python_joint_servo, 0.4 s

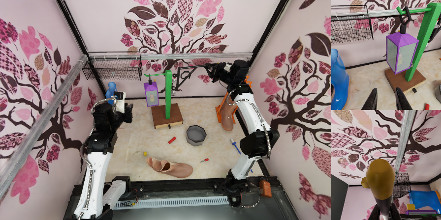R joints 4 104 114 -10 -31 91, 526 -181 489, 82 57 -1, -2 1 -100, 11. L joints -3 55 71 -32 13 4, 311 248 412, 93 -27 -26, -28 -96 0, 26. Camera -137 84 911, 64 -3 -77, -4 -100 0
right.servo_j([0.069, 1.817, 1.982, -0.175, -0.541, 1.591])
right.gripper.move(0.011)
left.servo_j([-0.050, 0.955, 1.243, -0.555, 0.227, 0.065])
left.gripper.move(0.026)

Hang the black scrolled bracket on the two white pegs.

right.servo_j([0.066, 1.782, 1.898, -0.117, -0.535, 1.586])
right.gripper.move(0.000)
left.gripper.move(0.027)
